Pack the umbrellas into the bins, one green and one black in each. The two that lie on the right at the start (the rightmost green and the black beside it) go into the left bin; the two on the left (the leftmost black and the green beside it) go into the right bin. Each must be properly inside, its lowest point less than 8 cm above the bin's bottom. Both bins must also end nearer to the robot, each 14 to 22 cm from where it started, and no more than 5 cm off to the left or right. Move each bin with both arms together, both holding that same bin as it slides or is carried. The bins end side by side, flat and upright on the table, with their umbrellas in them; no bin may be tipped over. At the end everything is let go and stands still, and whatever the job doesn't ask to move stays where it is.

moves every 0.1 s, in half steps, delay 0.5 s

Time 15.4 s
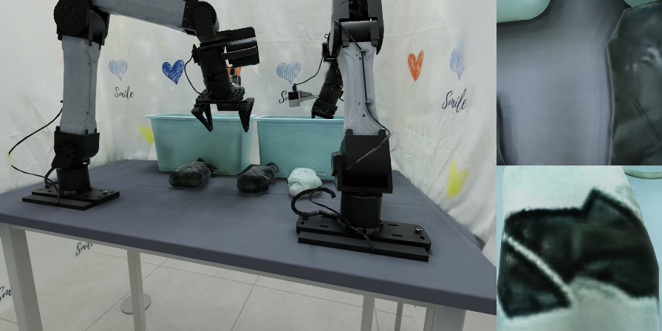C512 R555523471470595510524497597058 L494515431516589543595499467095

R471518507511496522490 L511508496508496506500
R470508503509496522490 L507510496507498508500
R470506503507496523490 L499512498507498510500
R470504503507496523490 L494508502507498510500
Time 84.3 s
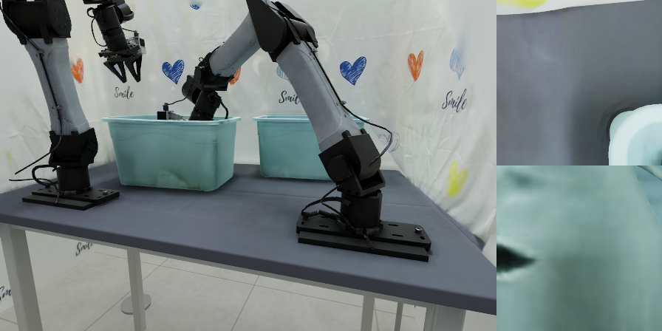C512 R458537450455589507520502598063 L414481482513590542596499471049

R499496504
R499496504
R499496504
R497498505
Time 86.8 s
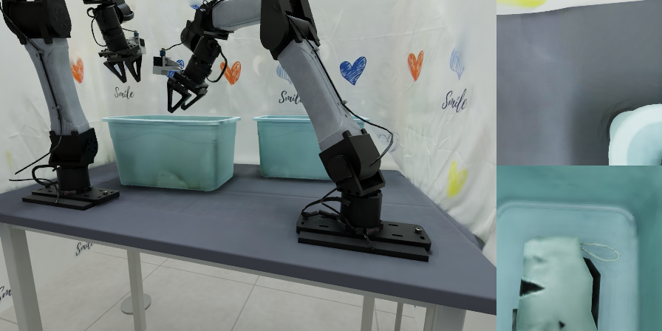C512 R455502453449584515521495598081 L414481482513590542596499471049

R538508500491506492492
R554504504489518491500
R571502505484528488500
R589508503479534486500 L517502495500508500517
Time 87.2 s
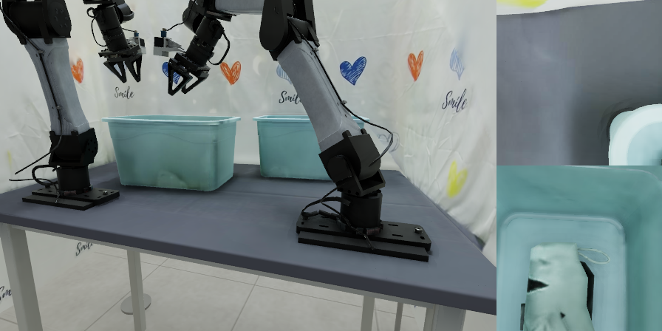C512 R457491452447583518521492598078 L414481482513590542596499471049

R600518504476538485500 L537506490502514499517
R604526502479538486500 L562508482502524499509
R603532501482538489500 L576510480504530499500
R601532501487536492500 L581508483504532499500
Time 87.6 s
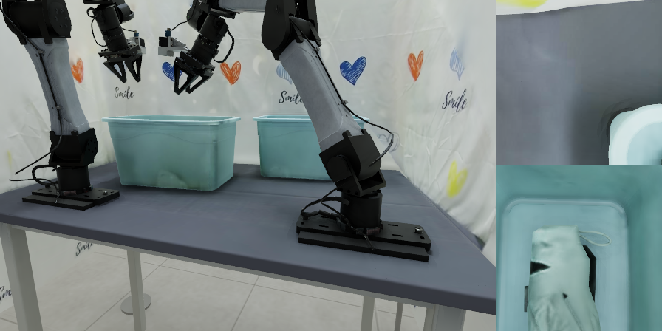C512 R461490452449584517524495597067 L414481482513590542596499471049

R595524509492536494500 L579510485504532499500
R590522517495536497500 L582508486506532498500
R588522520495536497500 L582510488506532498500
R590526517495536497500 L582508488506532498500
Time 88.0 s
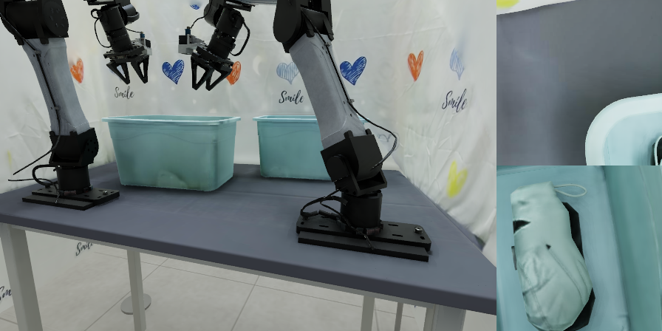C512 R475489452455587519540501592067 L420482479517590540592499462065

R589526516495536497500 L582508488506530498500
R588526514494536496500 L583512490506530498500
R588524514495536497500 L585518490504532499500
R591526515494536496500 L586520493502532499500
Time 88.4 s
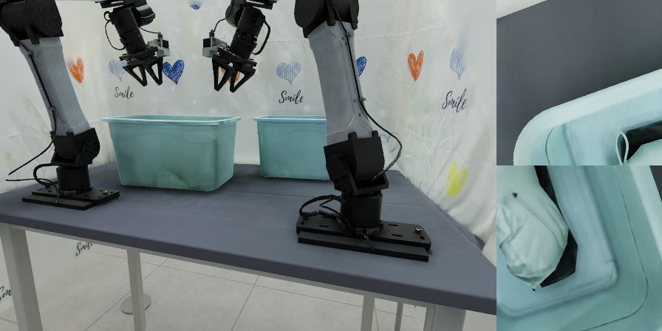C512 R490490452460589523556503583067 L434484475525590536583499444065

R592528512492536496500 L588518493502532499500
R592528512492534496500 L590516492504534499500
R592528511493534498500 L593512489504536499500
R593528508493534498500 L595508488505536496500
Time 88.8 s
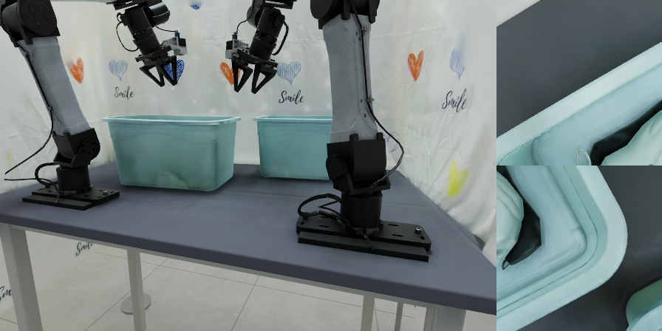C512 R504490453465589529569504572067 L447484471533589533571500429065

R593528508493534498500 L597504488505538496500
R592528506492534496500 L597502488506538494500
R592530506491534497500 L597502488506538494500
R592530506491534497500 L598504485506538494500
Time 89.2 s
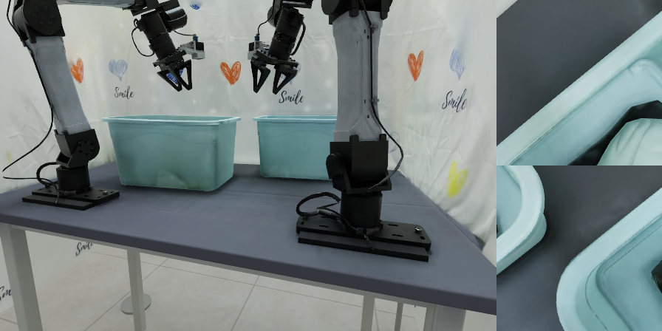C512 R518491454470589534581504559067 L459488467537589526558500418065

R592530506491534499500 L600504485504540494500
R592530504491534499500 L600504483504540494500
R591528502491534499500 L600504483504540492500
R591528502491534499500 L596506480504540494500
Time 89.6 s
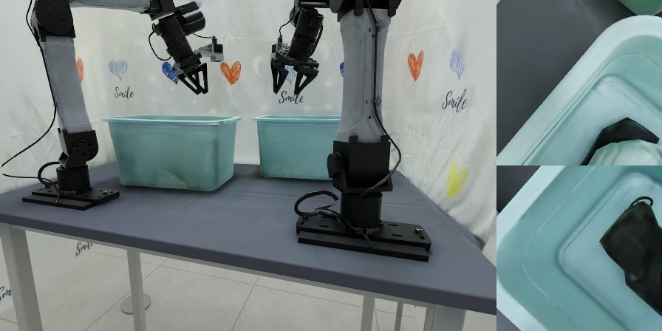C512 R532491455477589538590505544067 L472490464541589520542501409065

R594530504489534499500 L598506479503542495500
R594530504489534499500 L598508477503542495500
R592532506489534499500 L597512475503542495500
R593534510489534499500 L592516473501542497500
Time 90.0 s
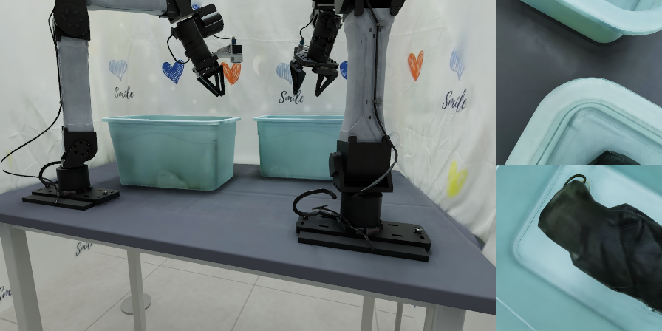C512 R546492456483590541596505528067 L486492461544589513524502403065

R592536512488534502500 L590514471501542497500
R569534512490526501500 L562512478500530500500
R562532510490524501500 L543514478498526501500
R557530509490522501500 L529512480497520503500
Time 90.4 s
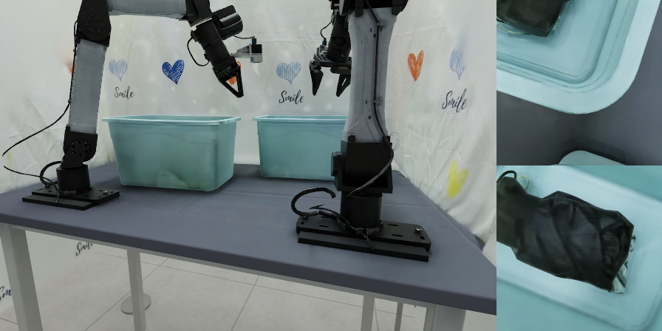C512 R560492456490590543599505511067 L500493458548588506505504400065

R558530511490520501500 L532510483496520501500
R551534507490518501500 L527514485497516503500
R541536504488516502500 L520518485495514504500
R535534504488514502500 L516518484495512504500
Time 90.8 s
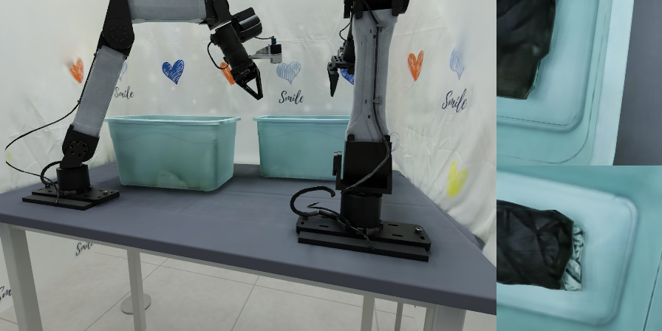C512 R572493457497590543600506496067 L512494455550587500489506401065

R537534505488514502500 L519514486497512503500
R537536503488512502500 L519514486496510501500
R532536500488510502500 L517516488497510503500
R530536501488510502500 L512516490497508503500
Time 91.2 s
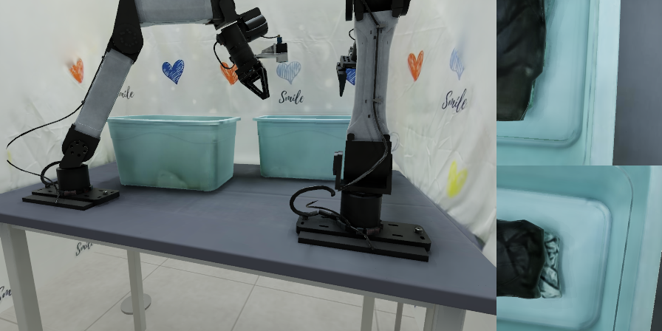C512 R579493458501590543599506487067 L516494454550587497482507402065

R530534501488510502500 L510514491497506503500
R530534503488512502500 L508514491494506502500
R525536500488510502500 L508514491494506502500
R520536498489508504500 L508514491496506501500
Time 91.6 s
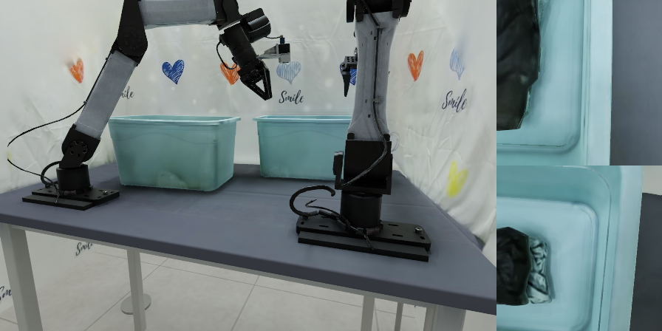C512 R582493458502590543598505483067 L518494454550587495479507402065

R516536499489506504500 L506512494
R515536500489506504500 L504508494
R513536500489504504500 L503504497
R513536500489504504500
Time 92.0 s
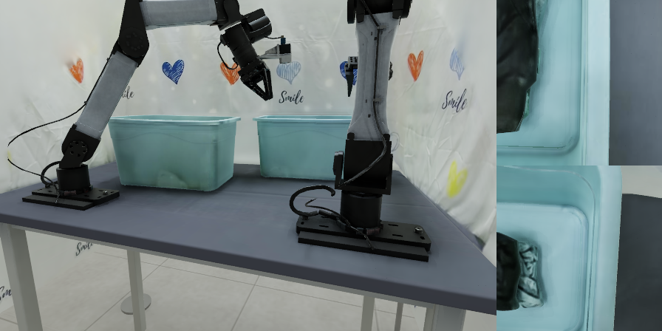C512 R584493459504590543598505480067 L518495453549587495478507403065

R510532499490504503500
R508520498492502501500
R501508496
R499506496
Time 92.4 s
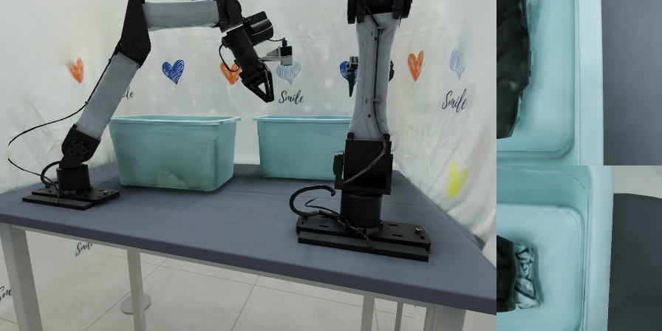C512 R585493458504590542598505479067 L519496452549587493476505403065

R499504498
hold
hold
R501520502494500502500 L506518498
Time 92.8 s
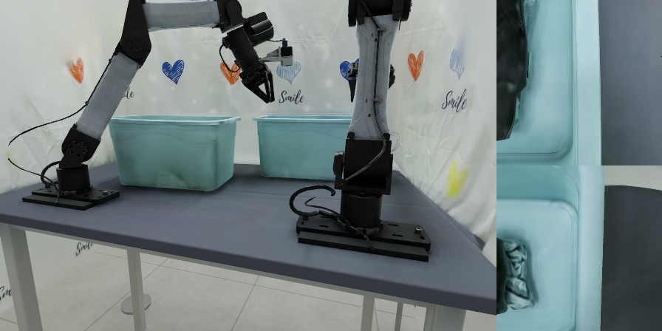C512 R587497459504592539597505477067 L519496452549587492475505403065

R502538506489500504500 L511536496
R503560510483500505500 L515558495
R504570511477500505500 L519562494
R504566511478500505500 L523546499504500492500
R504554511480500504500 L524530503505498490500
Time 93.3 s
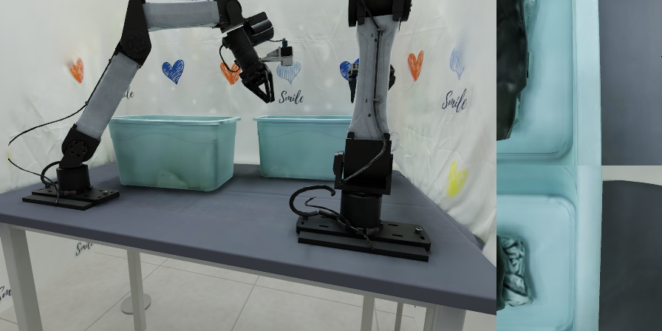C512 R587498458504593538597505477067 L519497452549587492475505403065

R499534511488500502500 L523512505506498487500
R497522511492498501500 L518510505505496490500
R496514508494498502500 L511506503504496492500
R496510508 L509500503504496492500
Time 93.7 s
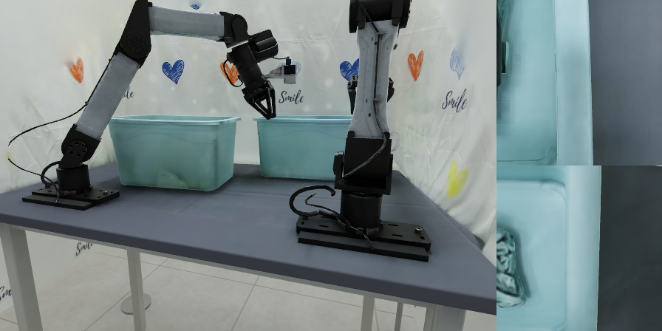C512 R588507460501596528597506476067 L520509450544589489474501404065

R495504504 L506496504503496495500
R494500502 L501492504503496495500
R494498502498498501460 L501490504503496497460
R494498502498498501460 L499490503503496497460
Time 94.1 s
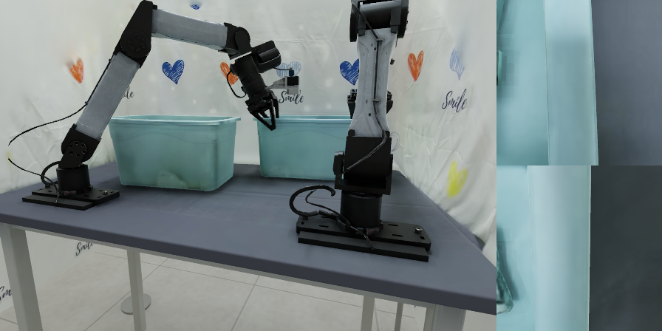C512 R589515461499598520597506475067 L523515450546588490473503404065

R494498502498498501460 L497490503501496497460
R496498501500498500472 L497490503501496497473
R502498499499500498482 L496492501502496499482
R504500499499500498488 L494492502502496499485
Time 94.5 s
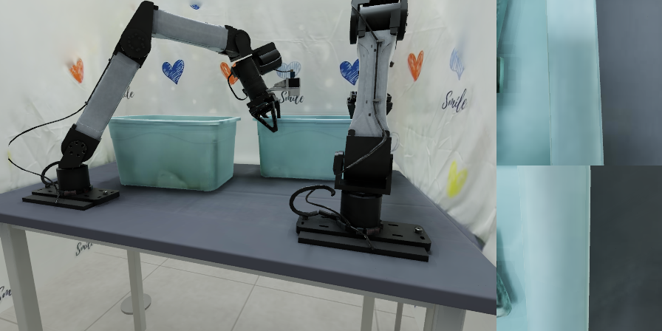C512 R589516462499598519597506475058 L524516450547588490473504404057

R504500499499500498488 L494492502500496500485
R504500499499500498488 L494492502500496500485
R504490499 L494474502
R503480497 L494456500
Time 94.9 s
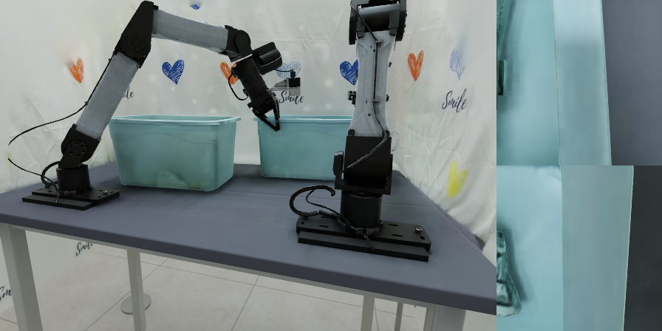C512 R587516462498598519597507477013 L524516450548587490473504404015

R500476487 L491450490
R499476477 L490448482
R497478463504502494490 L487456464
R490478442504502494490 L479458448
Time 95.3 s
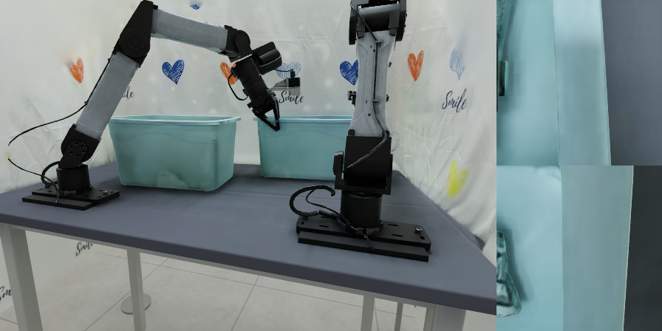C512 R587516462498598519597507477013 L524516450548587491473505404015

R484478425504502494490 L474456431502498493490
R486478423506502494490 L475458428501498491490
R489478428508502493490 L481462433503498491490
R493480433510504493490 L484466438505498490490
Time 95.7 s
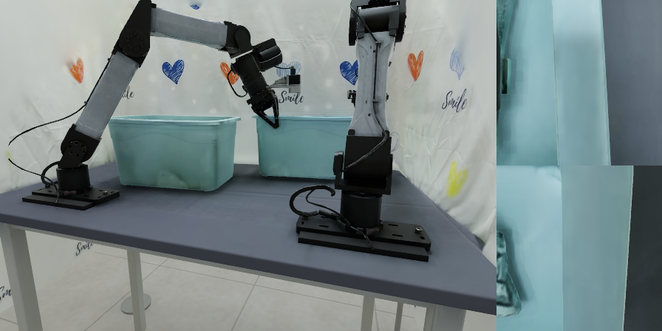C512 R586515460496599516597508477013 L523514448546588491474503404015

R496480436512502492490 L486466442505498490490
R496480436514502491490 L486468442505498490490
R495480439514502491490 L486466442505498490490
R496478440514502491490 L486466442505498490490
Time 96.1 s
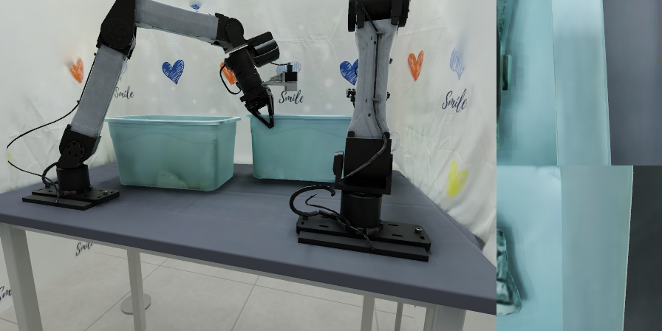C512 R581514448495599513597508477013 L518513436544589490474502403014

R502478466514502491490 L491468465505498490490
R503480472516502491490 L493468471505498490490
R505482475516502491490 L494470475505498490490
R505482475516502491490 L493472471505500490490
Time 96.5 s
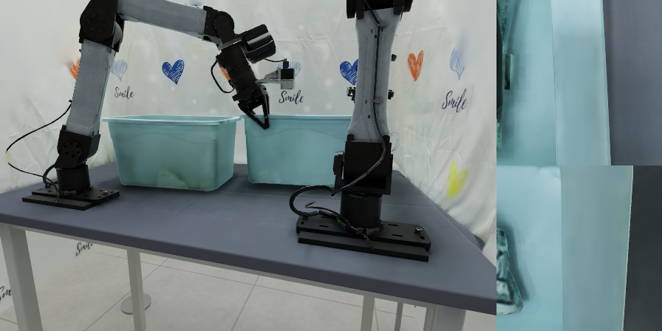C512 R578514436495599512597508476013 L515512424544589489473502404014

R507482483516500491490 L496470480503498491490
R510488491516500491490 L498476488504498492490
R511494496516500491490 L500482494504498492490
R510496499516500491490 L501486496504498492490
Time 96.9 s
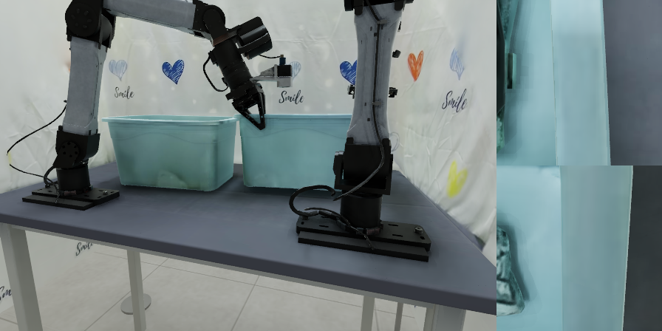C512 R575513427494599512597508476013 L512512415545589489473502404014

R510498499513500489490 L501488496504496492490
R510500497512500492490 L500490494502496493490
R509504495512500492490 L499490492500496494490
R508506493510500493490 L498492492500496494490
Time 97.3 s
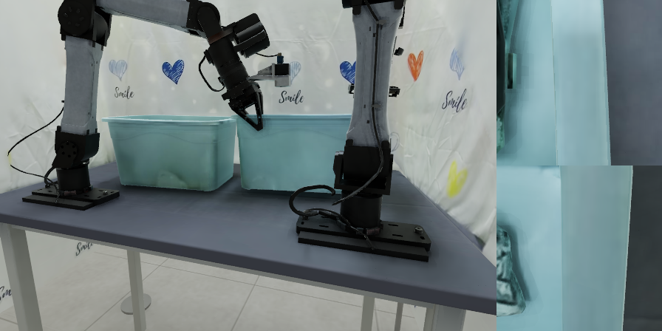C512 R574513422494599512597509476013 L510512411545589489473502404014

R510504497508500493490 L499490496498496494490
R510502499506500494490 L501486497496496495490
R513502500504500494490 L501484497494498496490
R513502500504500494490 L501484496494498496490
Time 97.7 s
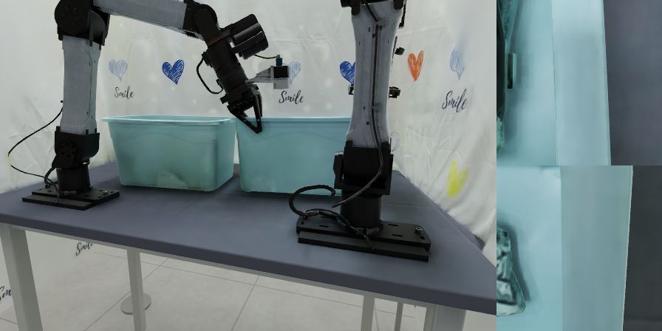C512 R573514421495599515597508476013 L510513410546588492473505404014

R513502500504500494490 L501484496494498496490
R513502500504500492490 L501484496494498496490
R511502501504500492490 L501484496494498496490
R511500503504500492490 L501482496494498496490
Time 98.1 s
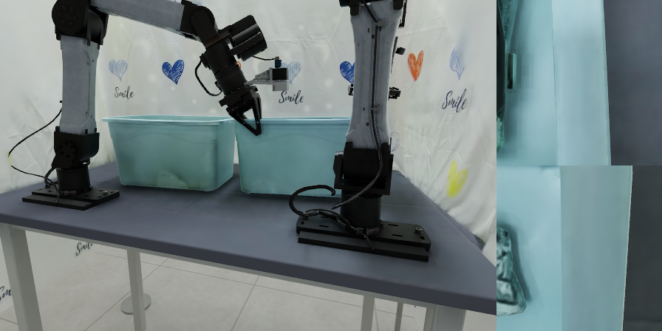C512 R573514420496598517597508476013 L510514409547588494473507404014

R512500505504500492490 L501482496494498496490
R512500505502500493490 L501482496494498496490
R512498505502498493490 L501482497494498496490
R513498506502498493490 L501482497494498496490
R512498505502500493490 L501482497494498496490
R512498505502500493538 L501482497494498496537
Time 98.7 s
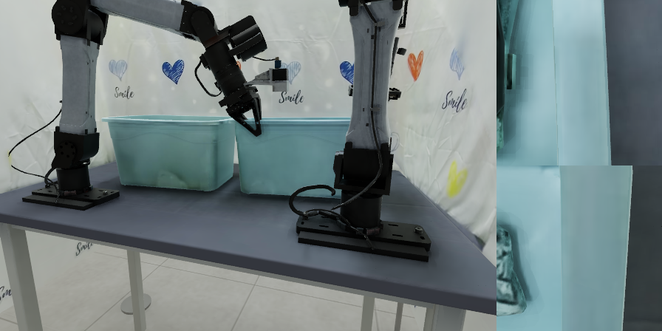C512 R573514420495598518597509476013 L510514409547588494473507404014

R512498505502500493538 L501482497494498496537
R506496504503500497528 L502484499499500496528
R479498498499498509500 L507504502
R472480497498498513500 L508504506506504506500
R473460496498498513500 L508488506507504508500
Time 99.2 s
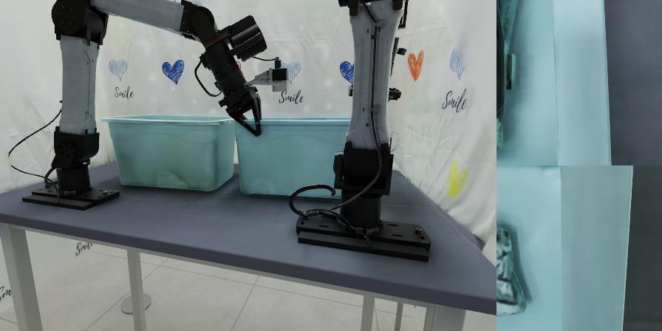C512 R573515420496598518597508476017 L509514408547588493473507404018

R476422497500498513500 L506450506506504506500
R476398497500498513500 L502424506506504506500
R475404493496498514500 L496428506507504508500
R470422486490498516500 L489446506506504513500
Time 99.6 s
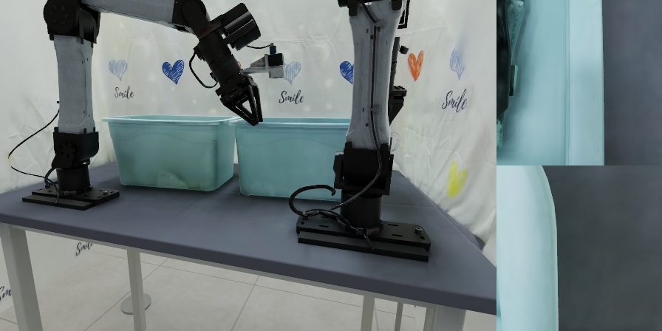C512 R578514420505598519597500475050 L509508407551585491476504403049

R469452481492498515500 L485482505506504519500
R469466483496498514500 L487502506507504521500
R470484484498498513500 L489520506506504519500
R474490490497498511500 L491528505505504515500
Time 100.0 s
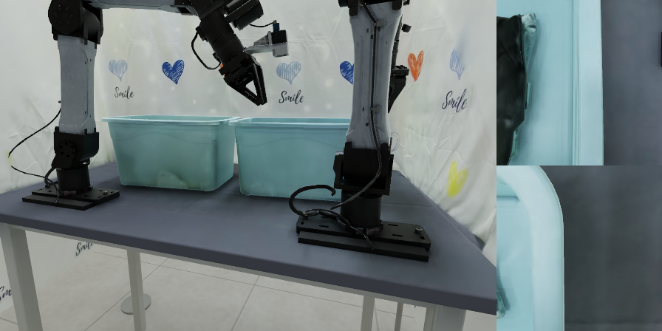C512 R579501422507597524597499475050 L512495407554583491477504403049

R475494493499498511500 L496530506506504513500
R477494495499498511500 L502528506505504509500
R478494497501498510500 L504526505507504508500
R478494497501498510500 L506524504506504506500
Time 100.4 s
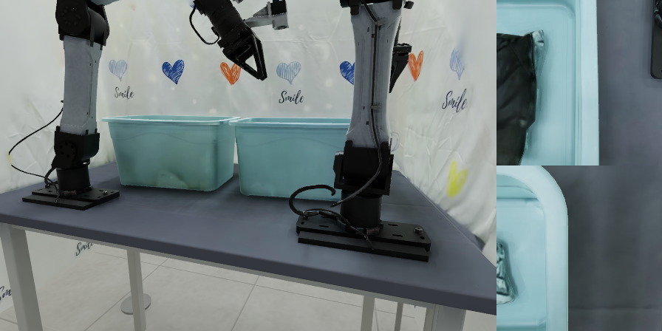C512 R578492422507597524597499475050 L511485407554584491476504403049

R480494498501498510500 L506522504506504506500
R485494499500500506500 L504516505506502504500
R489496499 L501508504
R496500499
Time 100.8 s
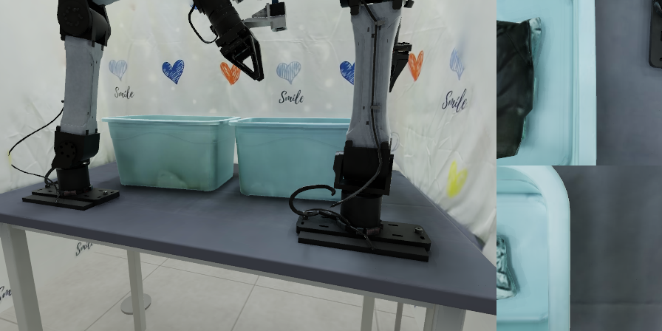C512 R578492421506597523597500475050 L509485408551585491476504403049

hold
hold
hold
hold
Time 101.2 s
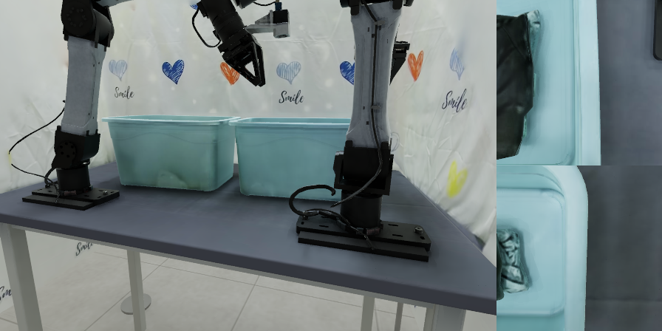C512 R576491420502597523597503477050 L510488408548587492475505403049

hold
hold
hold
hold
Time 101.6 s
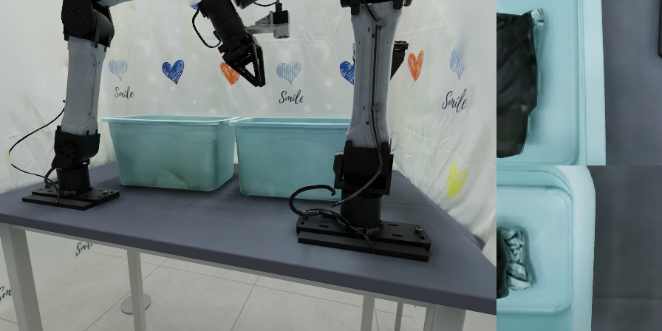C512 R575490420502597523597504476050 L510488409548587493475506403049

hold
hold
hold
hold
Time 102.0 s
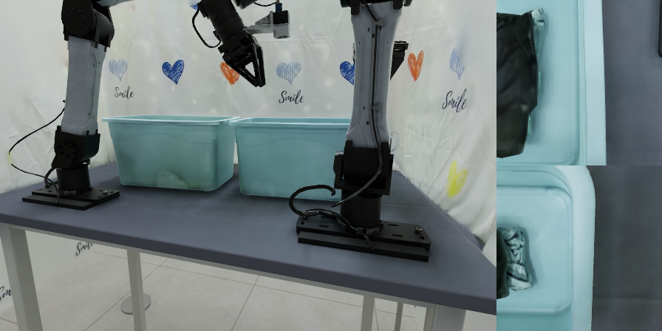C512 R575490420502597523597504476050 L510488409548587493475506403049

hold
hold
hold
hold
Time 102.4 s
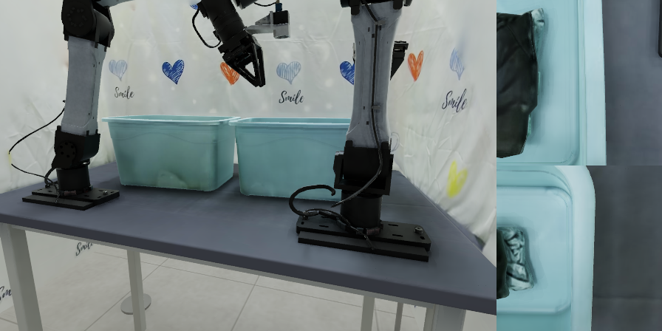C512 R575490420502597523597504476050 L510488409548587493475506403049

hold
